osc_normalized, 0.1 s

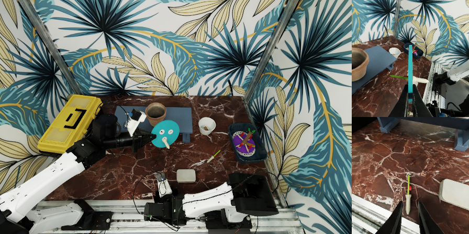R 119 -16 68, 71 27 -66, 34 -94 -1, 30. L 250 19 302, 34 -88 -33, -82 -45 36, 6. Camera -115 -56 882, 62 -2 -78, -1 -100 2

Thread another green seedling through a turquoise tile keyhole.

[-0.007, 0.005, -0.015, -0.004, 0.005, -0.006, 0.33, 0.003, 0.002, 0.003, 0.005, -0.013, -0.009, 1.00]
